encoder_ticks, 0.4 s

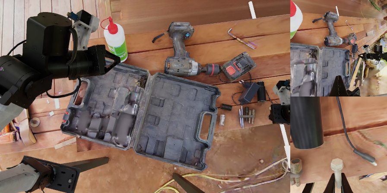R joints -19 121 86 -55 0 -30, 374 -440 22, 2 -1 -100, 18 -98 1, 11. L joints -18 83 80 -41 24 -39, 361 121 280, 50 -59 -63, -2 -74 68, 0. Camera 157 -1 769, 25 5 -97, 22 -98 0
1831,3419,3029,1428,2051,1712,11,1844,2989,2959,1583,2323,1600,0

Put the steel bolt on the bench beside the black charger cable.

1832,3439,3034,1426,2048,1713,0,1844,2989,2959,1584,2323,1600,0
